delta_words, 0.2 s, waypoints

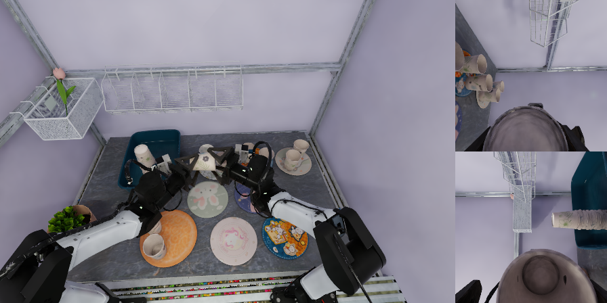R -54 550 441, -85 -1 52, -1 100 0, 92. L -107 561 438, 58 0 81, 0 -100 0, 57. Camera 818, 0 76 66, 100 0 0

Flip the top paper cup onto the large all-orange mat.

R left 2 down 8 away 4 tipnear 1 ccw 1 tipright 1 close 29 L right 1 cw 1 close 7
